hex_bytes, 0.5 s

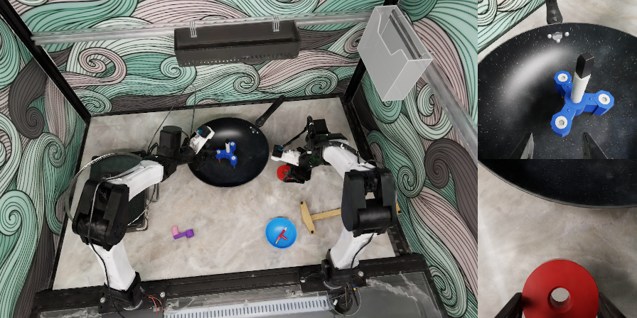R 149 884 477, -49 87 10, 25 3 97, 60. L -124 849 552, 65 54 53, 62 3 -78, 40. Camera 968, -2 86 52, 100 3 0

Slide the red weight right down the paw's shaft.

AD37D67AD6F17F59F3CE271873D71A86F7B788E902
